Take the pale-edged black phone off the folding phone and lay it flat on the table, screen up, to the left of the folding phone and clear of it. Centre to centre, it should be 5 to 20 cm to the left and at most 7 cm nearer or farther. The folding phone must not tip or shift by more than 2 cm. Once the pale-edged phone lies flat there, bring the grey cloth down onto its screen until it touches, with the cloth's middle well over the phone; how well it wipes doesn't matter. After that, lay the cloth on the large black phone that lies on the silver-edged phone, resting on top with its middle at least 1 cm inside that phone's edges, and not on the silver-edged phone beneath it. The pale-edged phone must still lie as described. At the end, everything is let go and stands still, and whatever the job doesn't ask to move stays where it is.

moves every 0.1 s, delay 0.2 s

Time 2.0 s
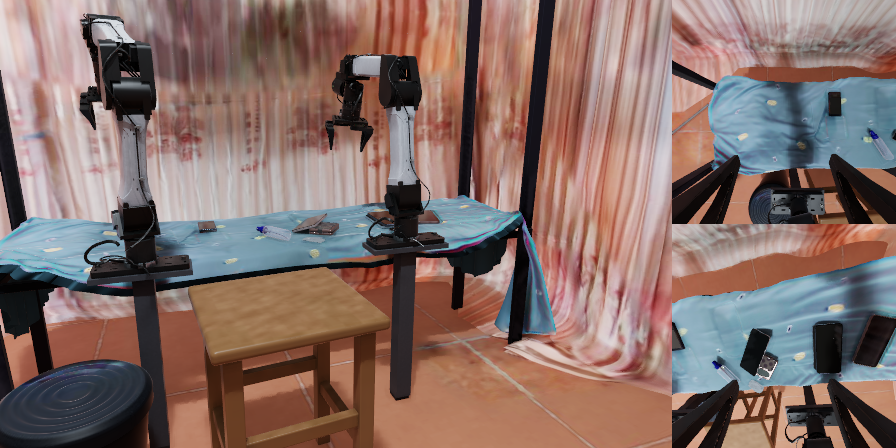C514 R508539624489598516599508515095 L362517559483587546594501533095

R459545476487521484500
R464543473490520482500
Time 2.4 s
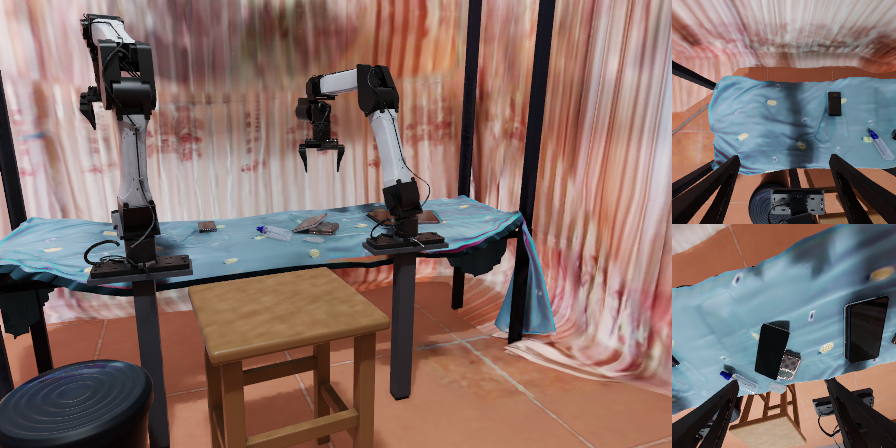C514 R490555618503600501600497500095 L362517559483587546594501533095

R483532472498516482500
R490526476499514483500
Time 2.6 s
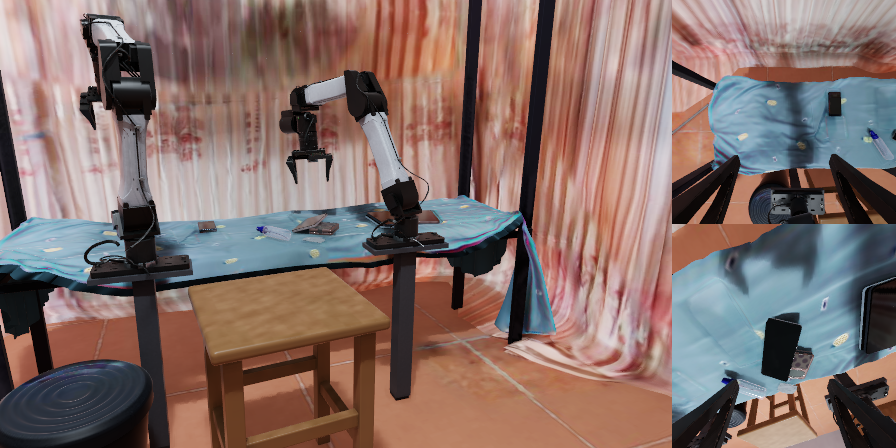C514 R483563613510599497599490493095 L362517559483587546594501533095

R496519480500511485500
R502511486500509488500
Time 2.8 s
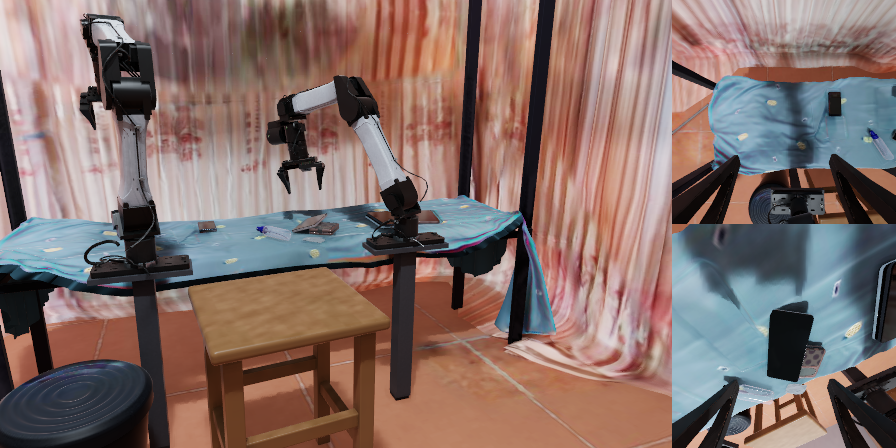C514 R478569609517598495598483488095 L362517559483587546594501533095

R508504491500506491500
R511499495499504492500
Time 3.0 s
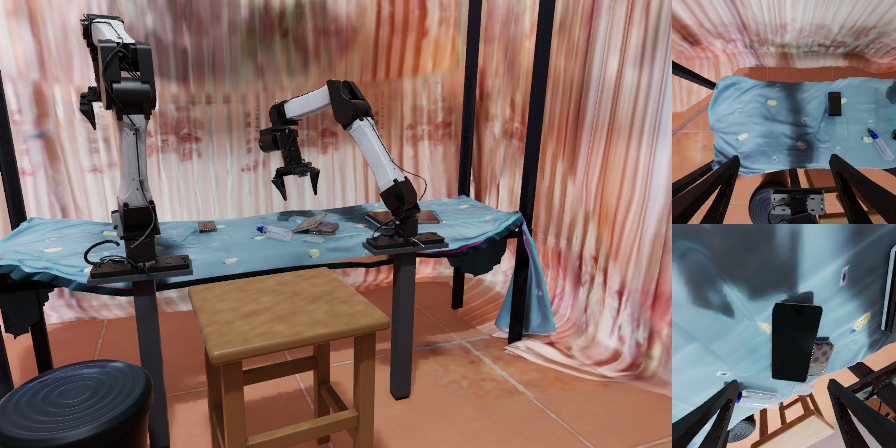C514 R475572606521598495596479483095 L362517559483587546594501533095

R512498497499502493500
R512498496499501493500
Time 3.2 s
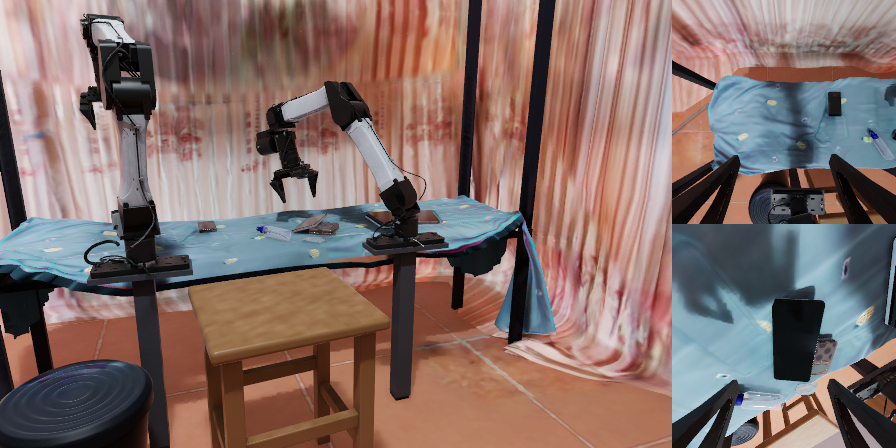C514 R475573605522597495595477481095 L362517559483587546594501533095

R512499496498501493500
R511499496498501493500
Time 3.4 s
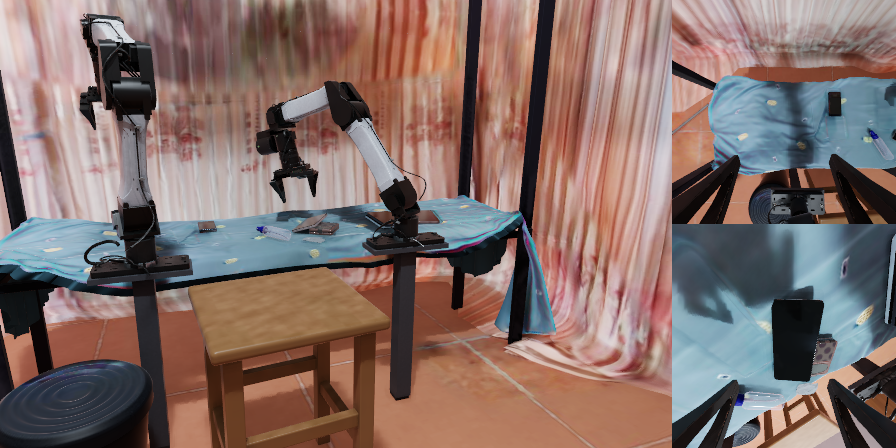C514 R475573605522597495595477480095 L362517559483587546594501533095

R510499496498501494500
R507500497499500495500
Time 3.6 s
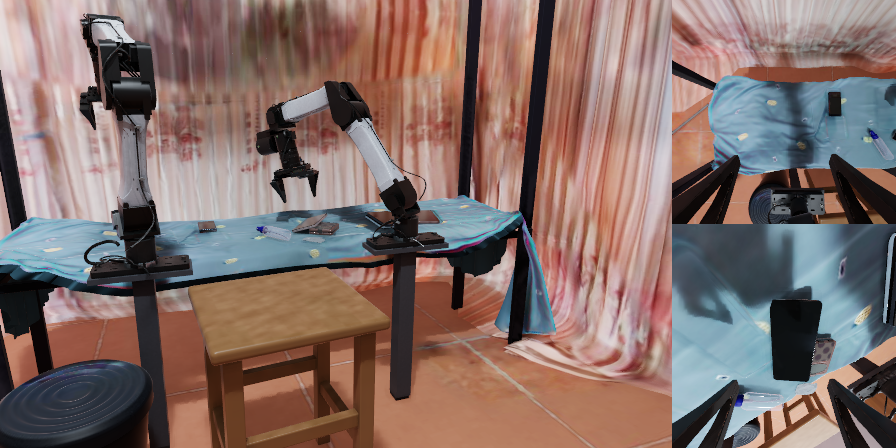C514 R476573605523597495595476479095 L362517559483587546594501533095

R505500498499500497500
R502500499
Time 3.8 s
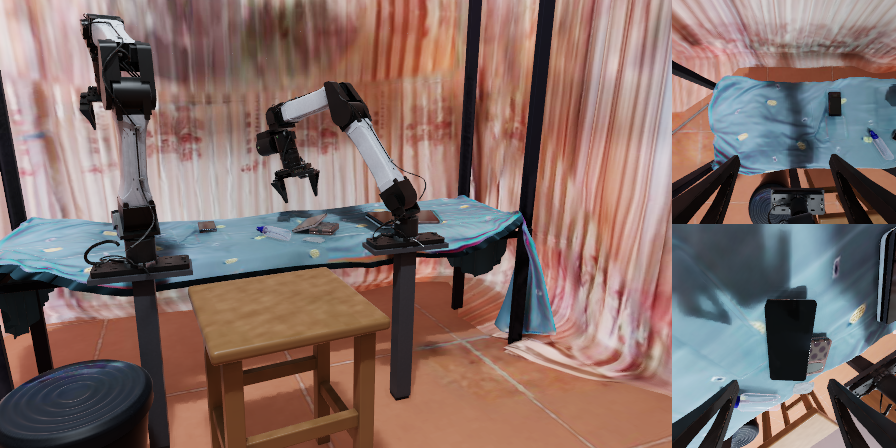C514 R477573605526596494594473479095 L362517559483587546594501533095

hold
hold
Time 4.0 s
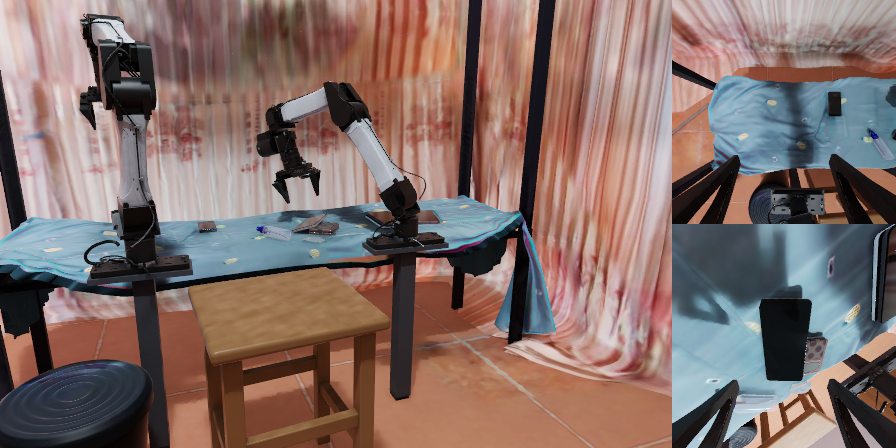C514 R478573605528596493593471479095 L362517559483587546594501533095

hold
R503513501
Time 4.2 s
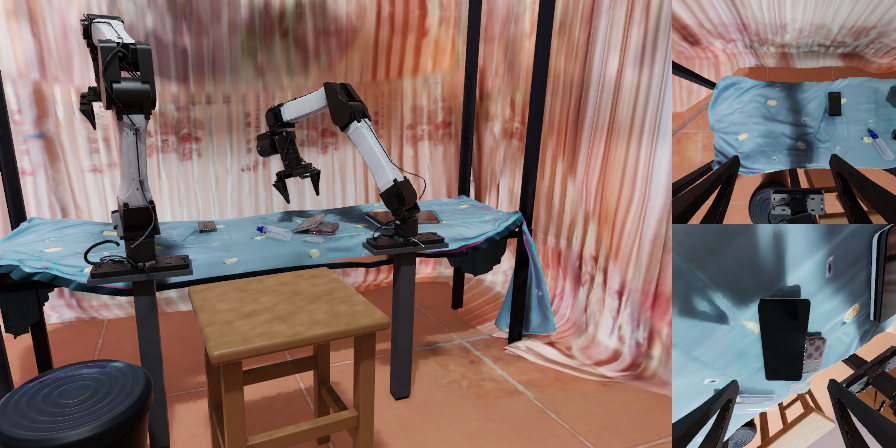C514 R478573605528596493593471479095 L362517559483587546594501533095

R507526502
R507525502
R504525503501500501493
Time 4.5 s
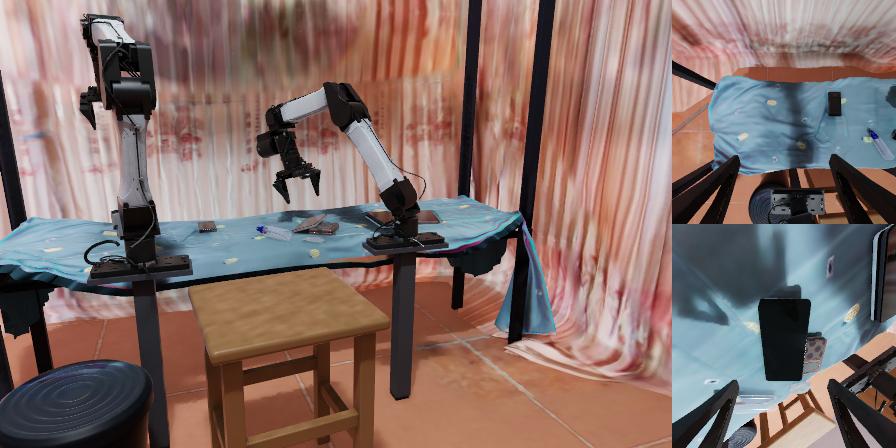C514 R479574604529595493593470479095 L362517559483587546594501533095

R502522507502500503493
R504524506502500502495
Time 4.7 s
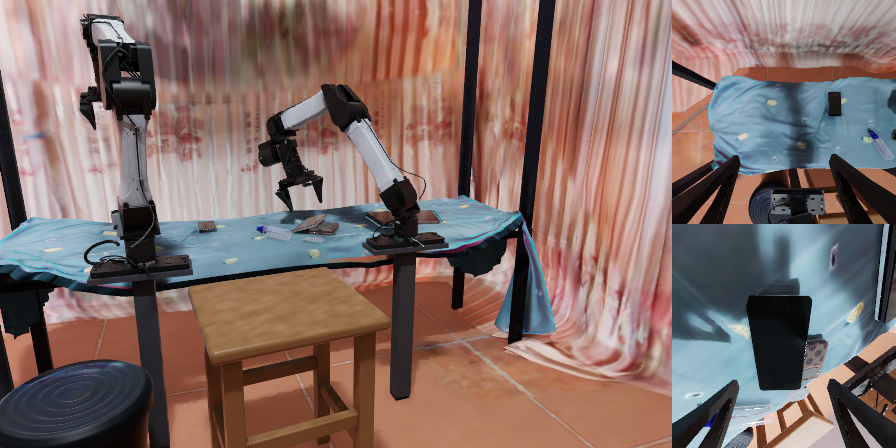C514 R480579603531595491592468480093 L362517559483587546594501533095

R504518505
R502516506502499503500
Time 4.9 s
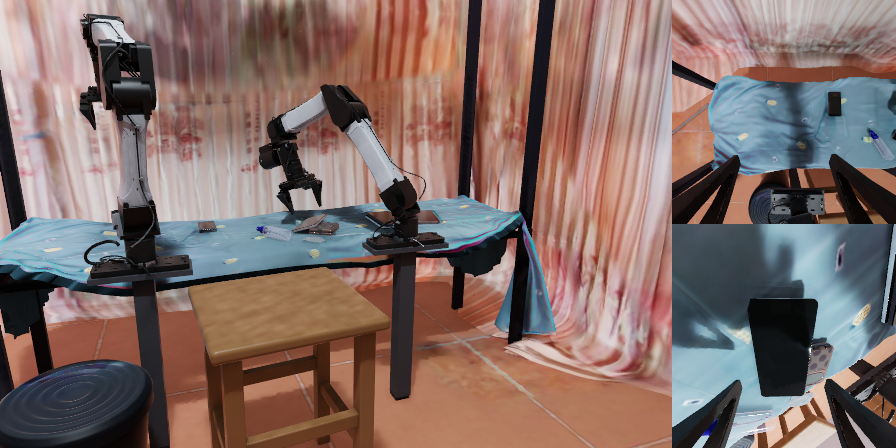C514 R481582603531595491592468479088 L362517559483587546594501533095

R501515505502499503500
R503515503
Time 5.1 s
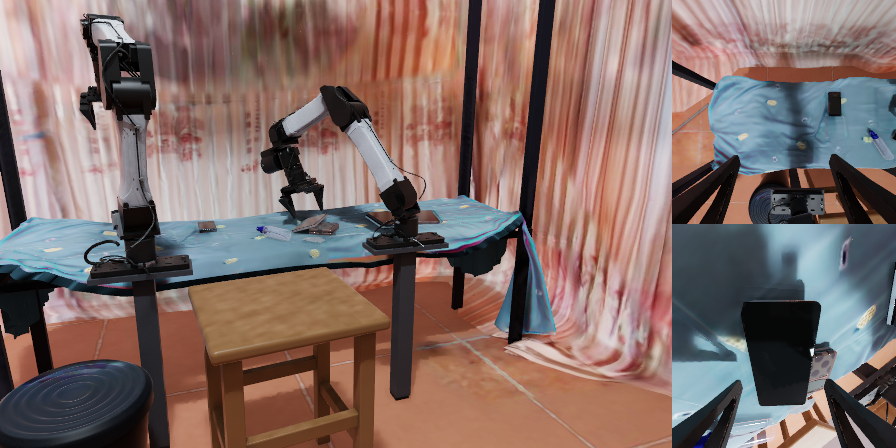C514 R482584603531595492592468479088 L362517559483587546594501533095

R503513503
R501509504
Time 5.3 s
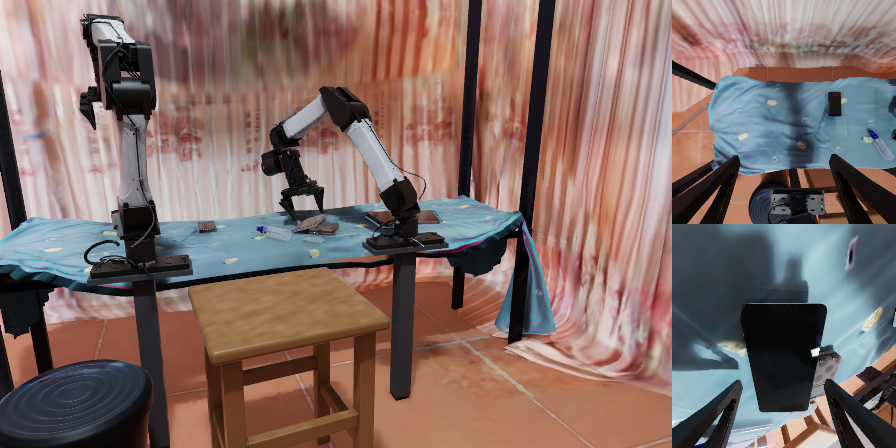C514 R482587604531595492592468479088 L362517559483587546594501533095

R501508504
R502507503
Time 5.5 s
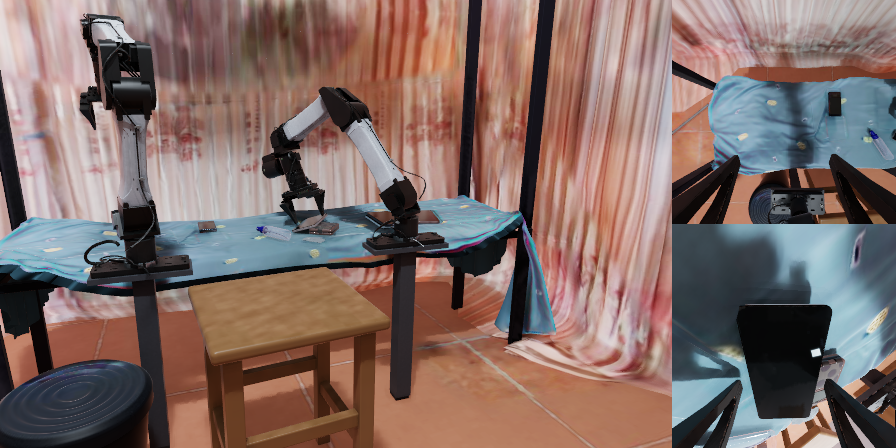C514 R483588603530595492592469479088 L362517559483587546594501533095

R504509502
R504510502
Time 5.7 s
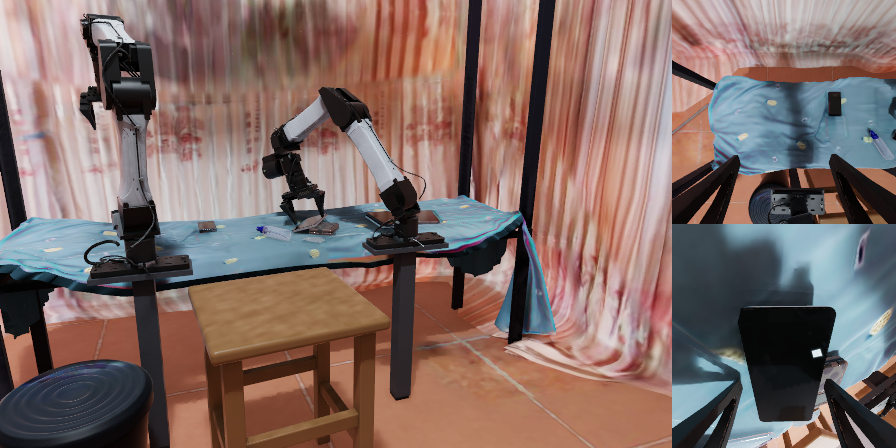C514 R482589604530595493593469478088 L362517559483587546594501533095

R503507503
R502506503
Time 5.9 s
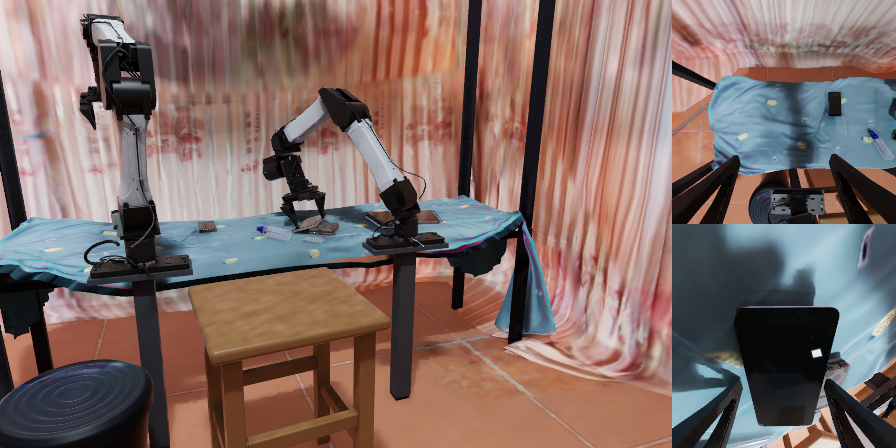C514 R483590603530595492593469479088 L362517559483587546594501533095

R502506503
R502506503
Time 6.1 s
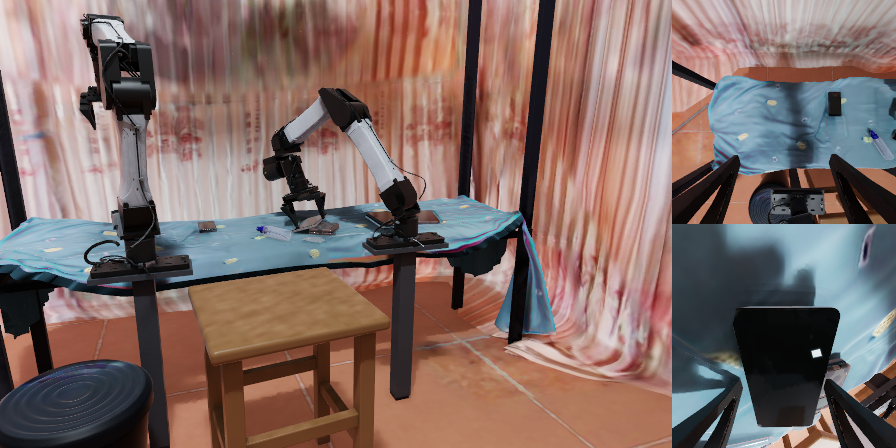C514 R483590603530595492593469479087 L362517559483587546594501533095

R502506503
R502506503
R502506503
R502505502
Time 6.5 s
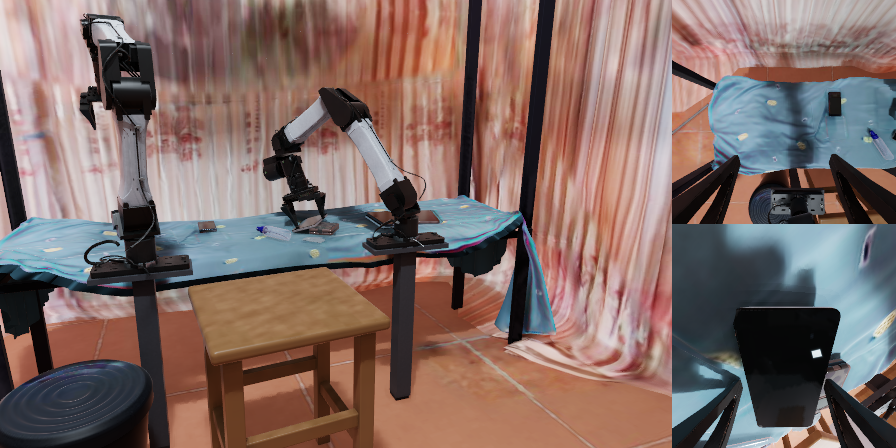C514 R483590603529595493593470479087 L362517559483587546594501533095

R502505502
R502505502
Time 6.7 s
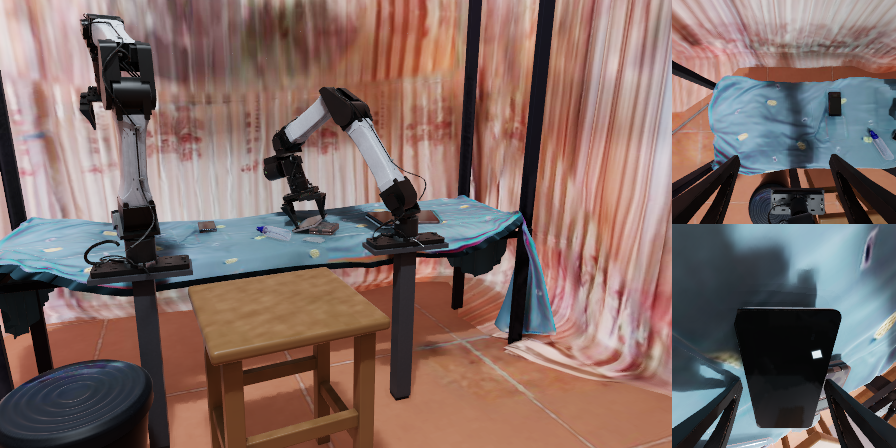C514 R483590604529595493593470480087 L362517559483587546594501533095

R502505502
R502505502
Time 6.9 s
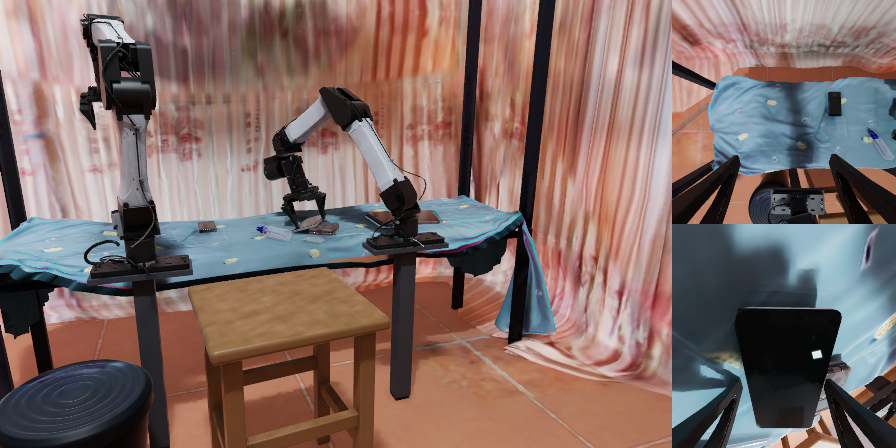C514 R483590604529596493593470480087 L362517559483587546594501533095

R502505502
R502505502
R502505502
R502505502
R502503502
R502502502
R502502502500501500468
R502502502500501500468
R501501501500500500482
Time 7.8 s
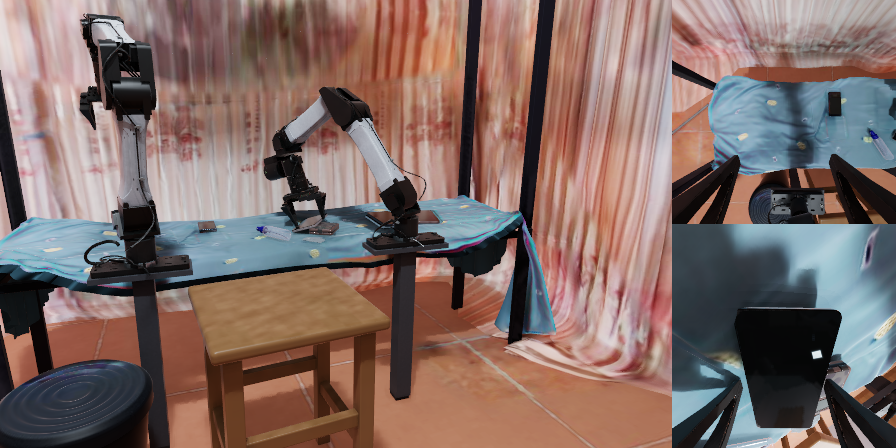C514 R483591604529596493593470480081 L362517559483587546594501533095

R501500501500500500482
R501501501500500500482
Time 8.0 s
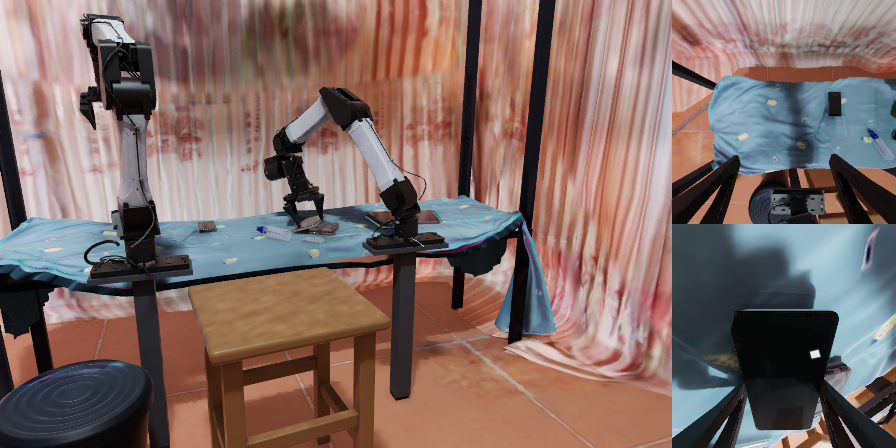C514 R483591604529596493593471480074 L362517559483587546594501533095

R499491501501500504490
R497481500502500507490
R490478497503499513490
R484475494503498516490
R478474492503498517490
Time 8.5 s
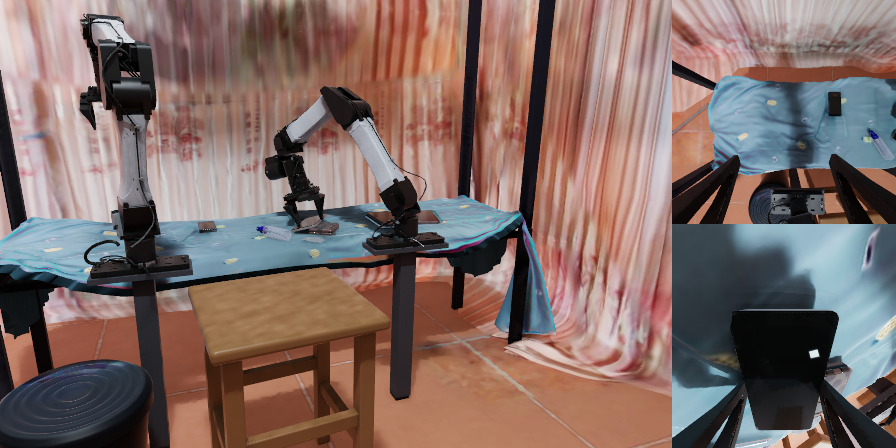C514 R483590604527596494594472479074 L362517559483587546594501533095

R474478492503497517490
R476483492502497514490
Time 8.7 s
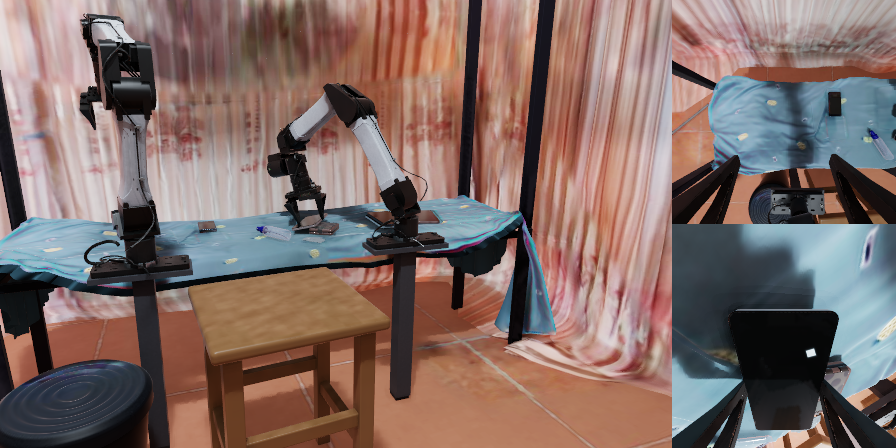C514 R483589603522597495595477479074 L362517559483587546594501533095

R478487490501497512490
R479487491501496511490
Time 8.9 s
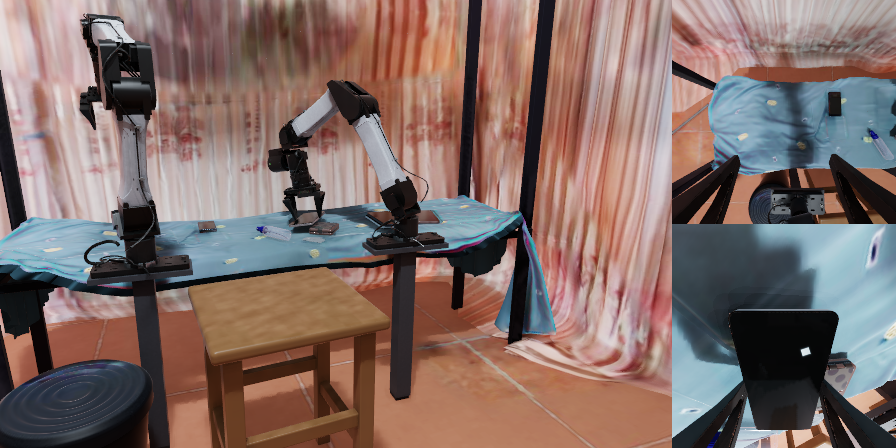C514 R481588603516599497596483479074 L362517559483587546594501533095

R479486492502497512490
R479484493502497512490
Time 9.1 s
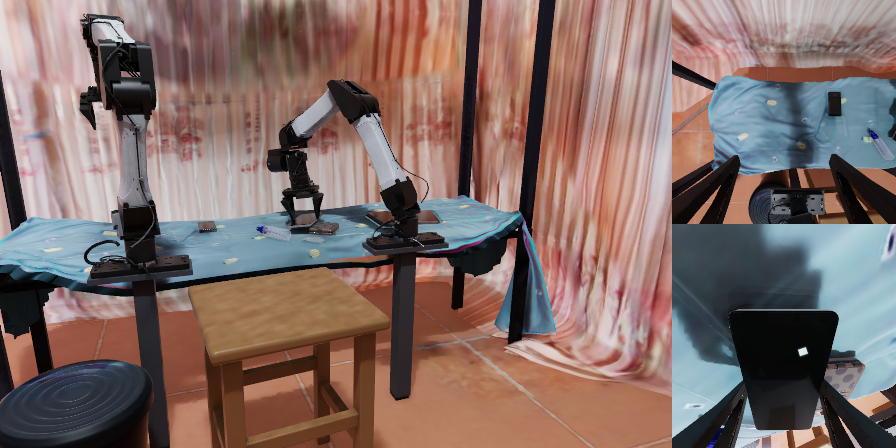C514 R479589602514599497597486479074 L362517559483587546594501533095

R479483493502497512490
R481482495502497510490
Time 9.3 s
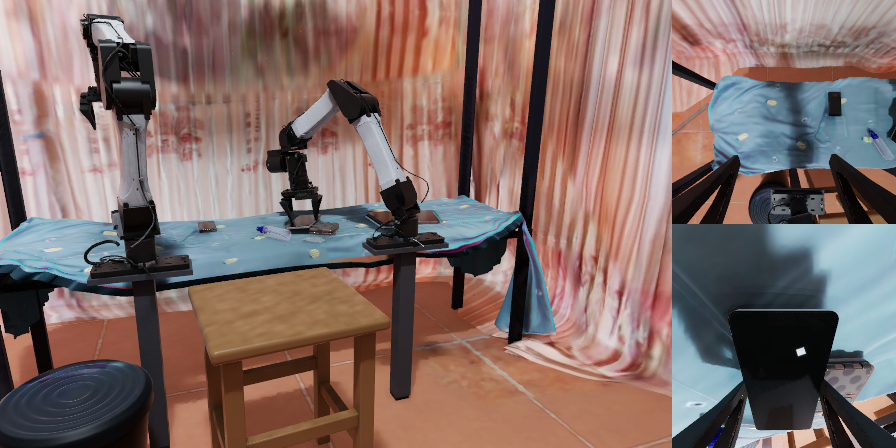C514 R478589602512599497597488480074 L362517559483587546594501533095

R485483495501498508490
R487482496501498507490
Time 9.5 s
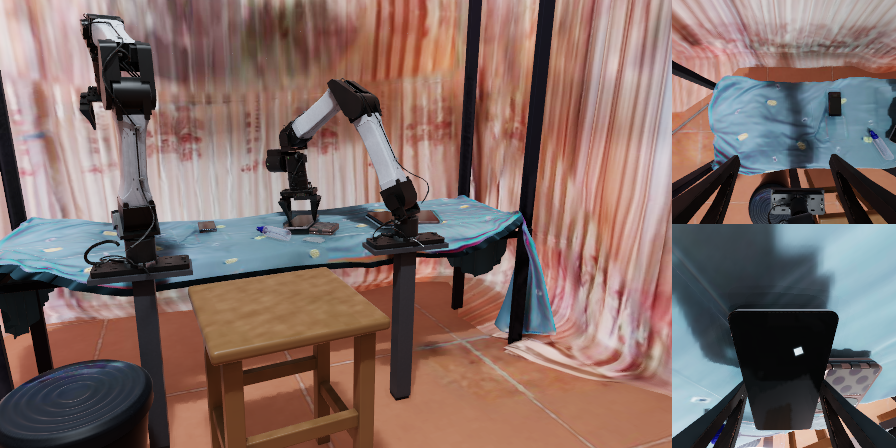C514 R477589601509600498598491481074 L362517559483587546594501533095

R488482495501498507490
R488482495501498507490
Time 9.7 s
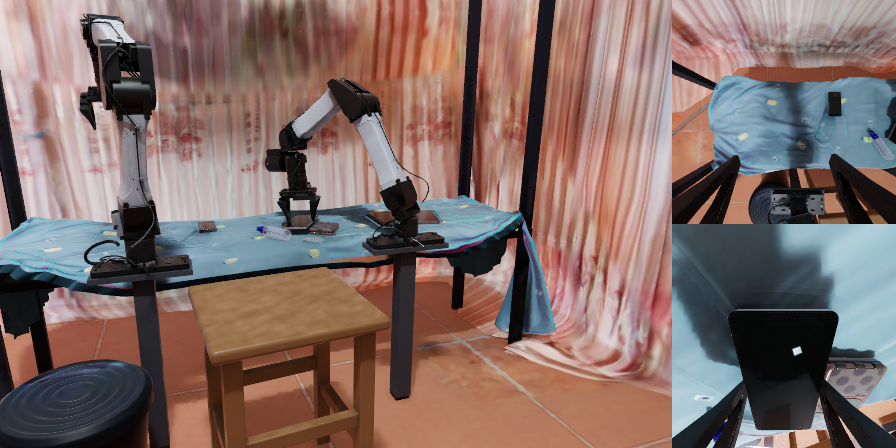C514 R476589601508600498598492481074 L362517559483587546594501533095

R489482495501498507490
R490484496501498506490
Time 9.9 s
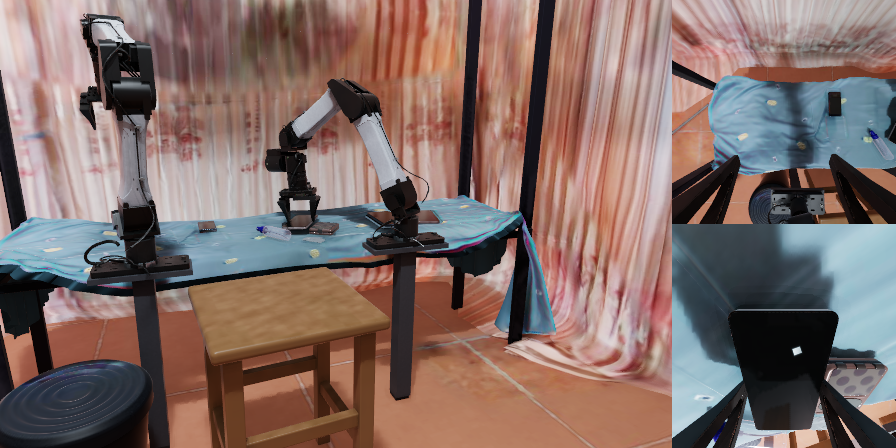C514 R476589601508600498598492481074 L362517559483587546594501533095

R494490498500499504490
R497497499
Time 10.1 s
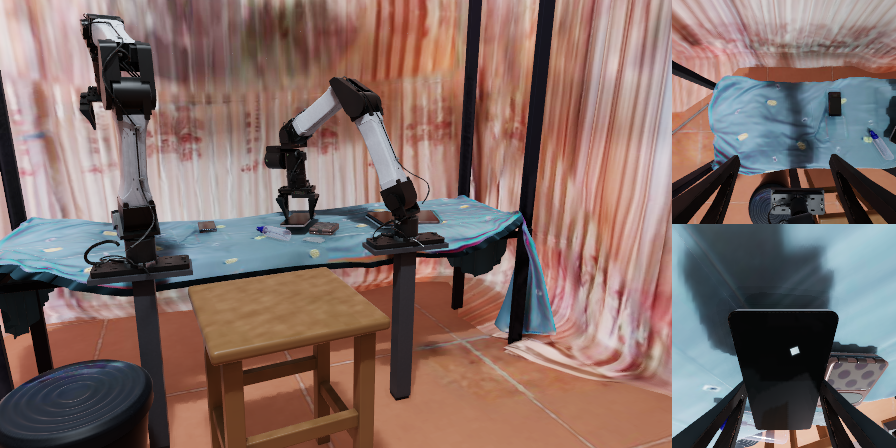C514 R474587600504600499598496482074 L362517559483587546594501533095

hold
hold
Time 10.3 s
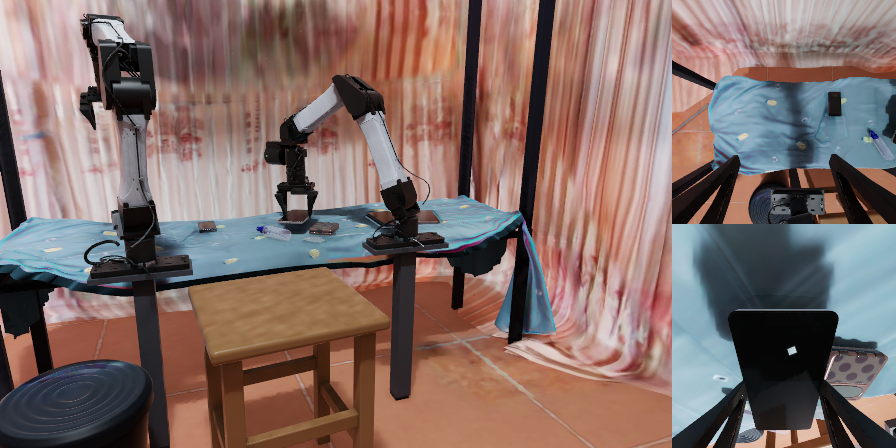C514 R473585600502600499598498482074 L362517559483587546594501533095

hold
hold
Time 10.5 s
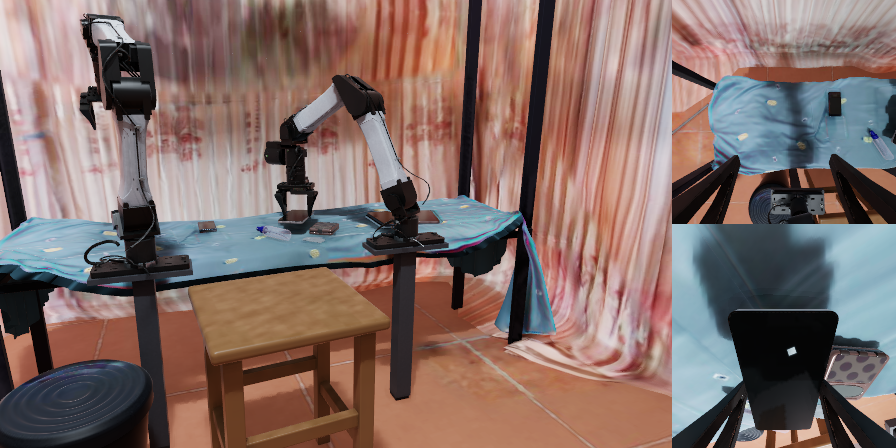C514 R473585600501600499598498482074 L362517559483587546594501533095

hold
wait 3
R501502500
